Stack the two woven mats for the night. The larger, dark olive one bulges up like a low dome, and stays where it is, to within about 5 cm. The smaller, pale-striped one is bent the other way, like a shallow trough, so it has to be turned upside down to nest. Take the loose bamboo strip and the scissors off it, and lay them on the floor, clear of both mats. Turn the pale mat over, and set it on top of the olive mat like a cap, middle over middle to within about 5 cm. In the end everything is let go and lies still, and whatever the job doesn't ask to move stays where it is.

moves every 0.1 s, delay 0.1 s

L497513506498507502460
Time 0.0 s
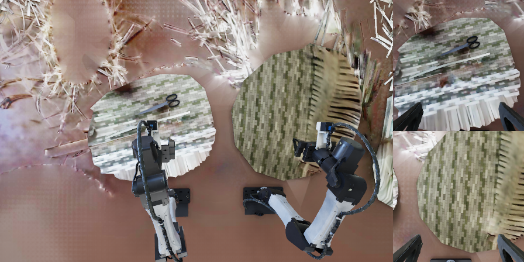C596 R624712242500588547600500499093 L486714241500589545600499502093

L494527512495515504460
L494526512495514503462
L493529517496518504482
L494529520497522504490
L496522516499518503500
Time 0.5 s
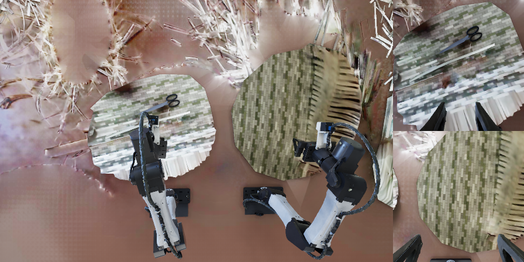C596 R624712242500588547600500499093 L484724243502593537599503488037

L495525518498520503500
L495527518498523504500
L494534519496526505500
L494539518494528505500
L494538517494528505500
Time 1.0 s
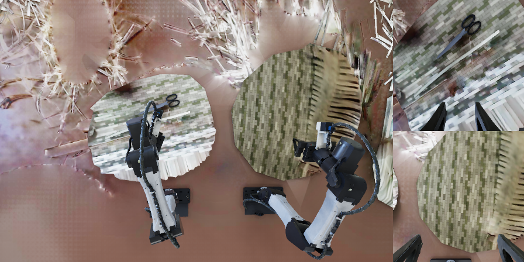C596 R624712242500588547600500499093 L481738249506596526591505460036

L493537516495528505500
L493536514495529505500
L493536513494529505500
L493536511493529506500
L493536509493528506500
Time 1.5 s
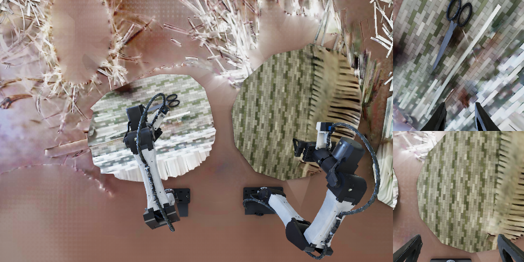C596 R624712242500588547600500499093 L479751254508598516575505434036

L495535508493528507500
L496535506493529507500
L497535505492529507500
L498534503491528506500
L499524501493521504500
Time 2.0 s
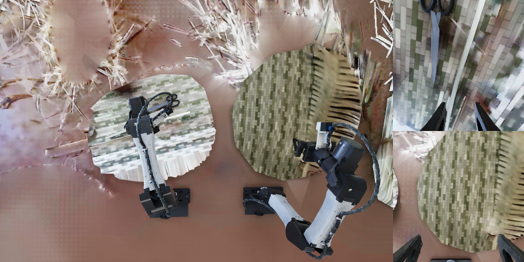C596 R624712242500588547600500499093 L477766257503600504547502412036

L500521500495515503500
L500518499497510502500
L501520498497508501500
L502521498496506500500
L502518498496505500500
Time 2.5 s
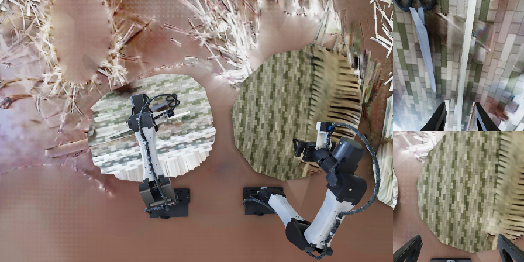C596 R625712242500588547600500499093 L476771258500600502535502407036

L503516499497505500500
L503514498497504499500
L503515497497504499500
L503515497496504499500
L503513496496503499500
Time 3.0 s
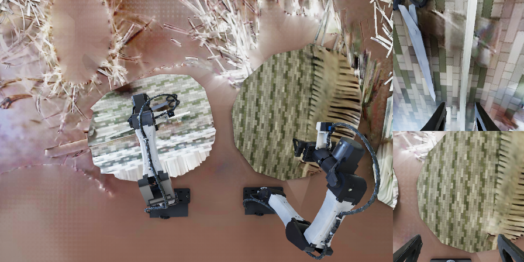C596 R625712242500588547600500499093 L475775258499600501532502405036

L503509496497503499500
L504507496497502499500
L504505495497502499500
L504505495497501499500
L504505495497501499500
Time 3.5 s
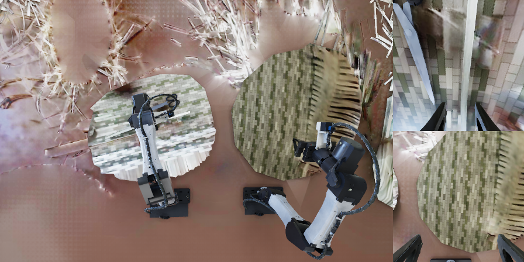C596 R625712242500588547600500499093 L475777259499600501531501405036

L504504495497501499500
L503503496497501499500
L502502497
L501501497
L501500498
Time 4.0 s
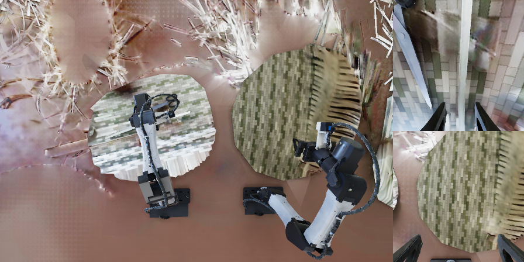C596 R625712242500588547600500499093 L476778258499600499530499405036

hold
hold
hold
L500498501
L500498502
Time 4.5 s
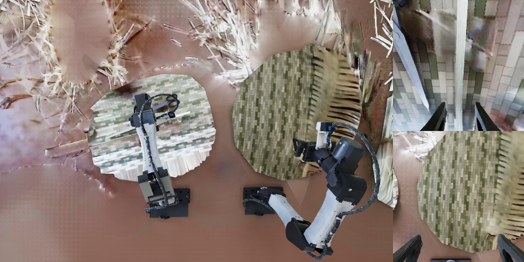C596 R625712242500588547600500499093 L476778257499600498530498404036

L500498502
L500498502
L500498502
L500498502
L500499502
L500499502
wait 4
L500503500
L500506500
L500507500
L500510500501501500500
L501513499
L501514498
L501515498
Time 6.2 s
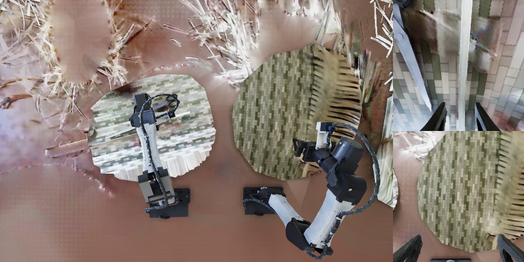C596 R625712242500588547600500499093 L476779258499600499529499404036

L501516498
L501516497
L501516497
L501516498
L501515498
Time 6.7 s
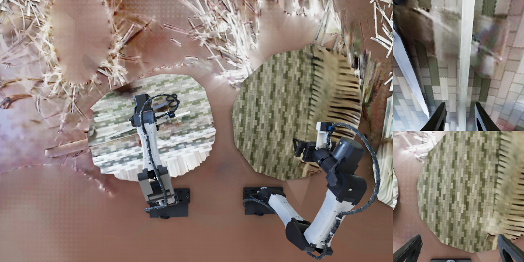C596 R625712242500588547600500499093 L476782258499600499529500404036

L501516497
L501516497
L501515496
L501516496
L501516497
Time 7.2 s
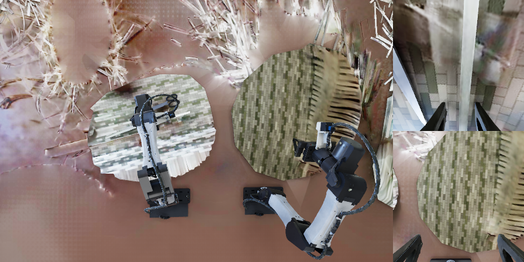C596 R625712242500588547600500499093 L476785258499600499529500404036

L500500500500500500500
L500500500
hold
hold
L500502499
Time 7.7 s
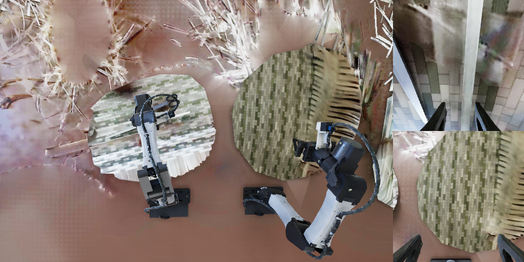C596 R625712242500588547600500499093 L476785259499600500529501404036

L500502498
L500502498
L500502499500500500464
L500502499500500500464
L500501499500500500486
L500501499500500500492
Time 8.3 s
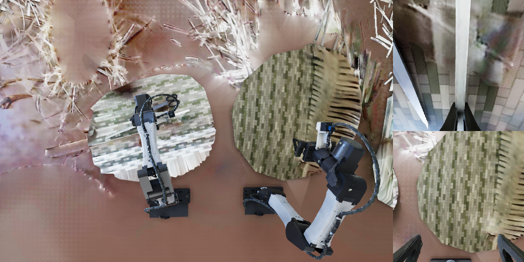C596 R625712242500588547600500499093 L476785259499600500529500404009

L500501499500500500492
L500501499500500500492
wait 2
L489484493500496500492
L477466487500491500492
L467461481500487500492
L460458480502484501492
L460462480503484501492
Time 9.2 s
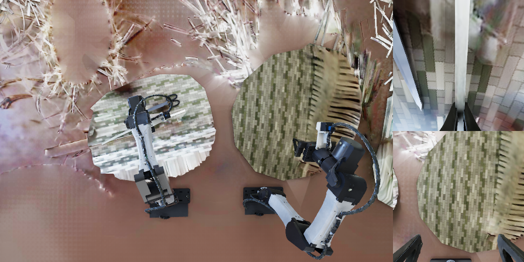C596 R625712242500588547600500499093 L468779254499600498539499408009

L474473485502489501492
L474478485501489501492
L470479485502487501492
L462476482502484501492
L468477487503487502492
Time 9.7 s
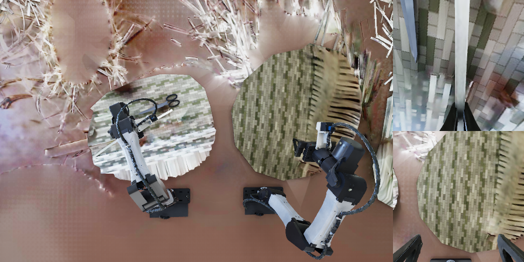C596 R625712242500588547600500499093 L456775247501600497553497415009

L470478487503487502492
L469481485503487502492
L463480482503484502492
L468481485503486502492
L469483486502486502492
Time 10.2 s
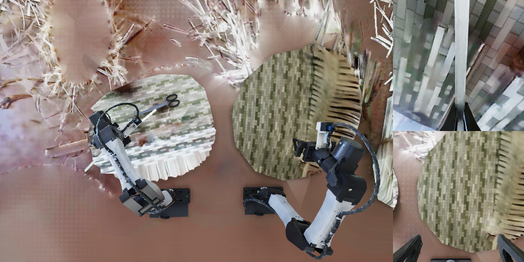C596 R625712242500588547600500499093 L443772240500600498566499425009

L469487485501486501492
L463488481501484501492
L469493483501486501492
L470496483500486500492
L469497483500486500492
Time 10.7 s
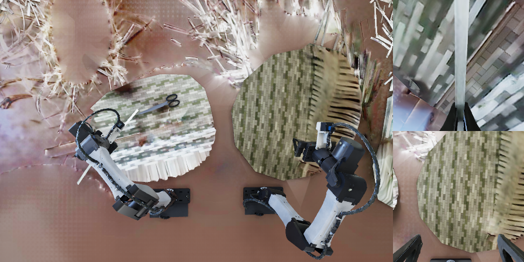C596 R625712242500588547600500499093 L432770234499600500576500435009

L462497481500483500492
L470497483500486500492
L471497483500486500492
L470498483500486500492
L462499481500483500492
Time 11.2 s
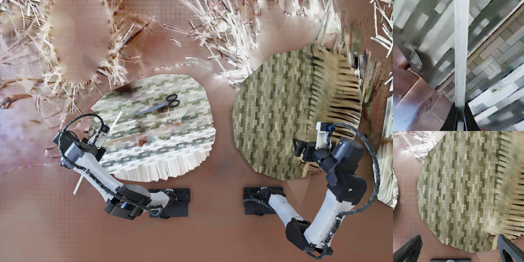C596 R625712242500588547600500499093 L420771228499600499585500448009

L470499483500486500492
L471501482500485500492
L471502482500485500492
L463503480500483500492
L470502482500486500492
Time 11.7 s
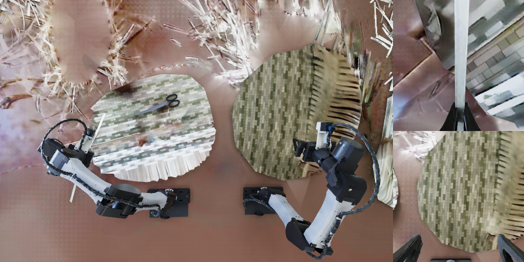C596 R625712242500588547600500499093 L407773222499600499593500463009

L472505481500486500492
L473507482499485500492
L468509482500484500492
L473508483500486500492
L480510485499489500492
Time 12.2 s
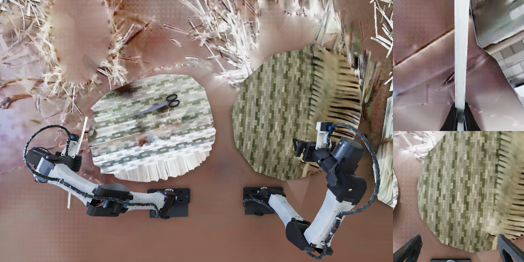C596 R625712242500588547600500499093 L394778214499600499598500480009

L486510489499491500492
L487511493500492501492
L486510492500493501492
L485508492500493502492
L485506493500494503492
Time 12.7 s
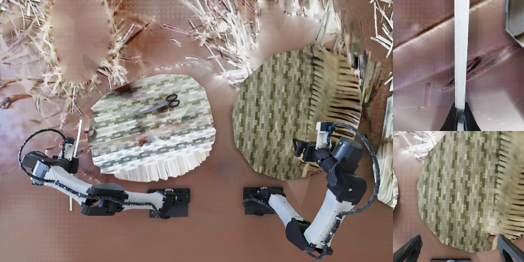C596 R625712242500588547600500499093 L392783212502600498599498485009

L486504495500494503492
L486504495500494503492
L486504495500494503492
L486504494500494503492
L488501494500495503492
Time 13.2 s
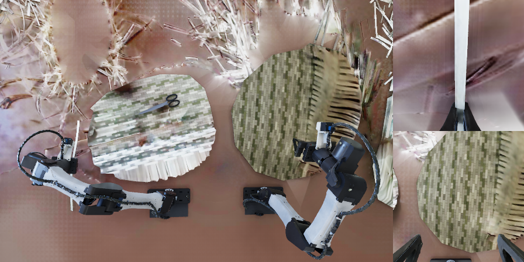C596 R625712242500588547600500499093 L390786211502600498599498489009

L489500495500496503492
L490500496500496502492
L491501496500496502492
L491500496500496502492
L493501496500497502492
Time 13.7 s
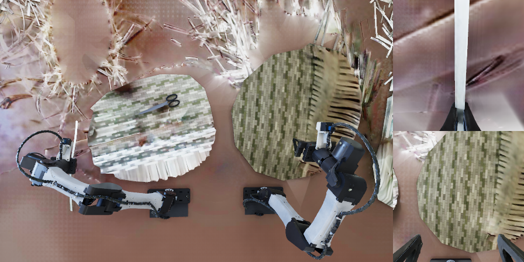C596 R625712242500588547600500499093 L389786211501600498599499490009

L494501496500497501492
L496501497
L497501499
hold
hold
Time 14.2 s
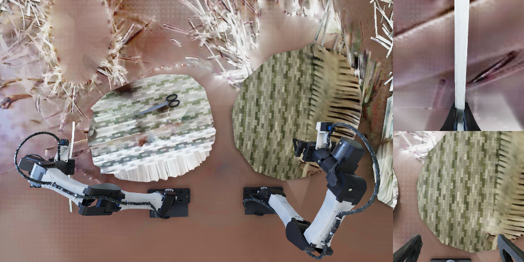C596 R625712242500588547600500499093 L387786210499600498600501493009

hold
hold
L501501500500500500534
L501501500500500500534
L501500500500500500525
L504500499
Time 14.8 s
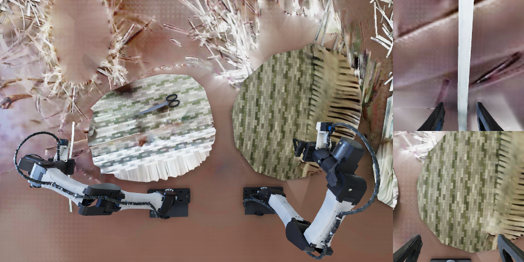C596 R625712242500588547600500499093 L386786210498600499600502493041

L504501499
L504501499
L504501499
L517483508500504498500
L529466516500508498500
L540461522500511498500
L544457528500514500500
L542457530501515503500
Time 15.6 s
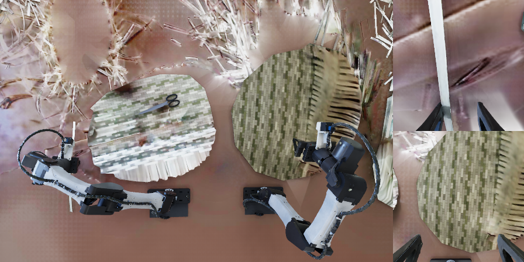C596 R625712242500588547600500499093 L395782214502600497599497487042

L530466521502512503500
L529473519501511502500
L531477520501512502500
L537476523501513502500
L530475521502512503500
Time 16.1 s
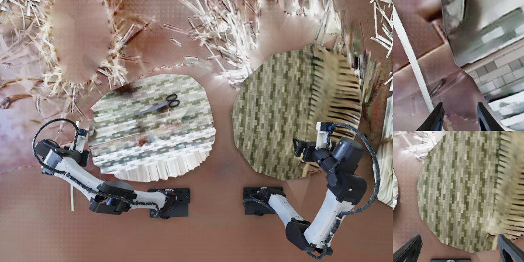C596 R625712242500588547600500499093 L408777222504600496596495474042

L528474523503512504500
L530476522503512504500
L536478524503514503500
L528479521503512503500
L528479523504512504500
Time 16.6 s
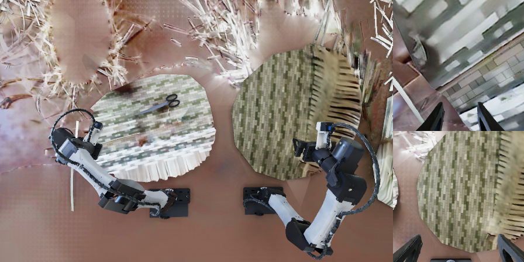C596 R625712242500588547600500499093 L419774230503600495592495461042

L530481523503512503500
L536482524503513503500
L529481522504512503500
L531482521504511503500
L531482522504511503500
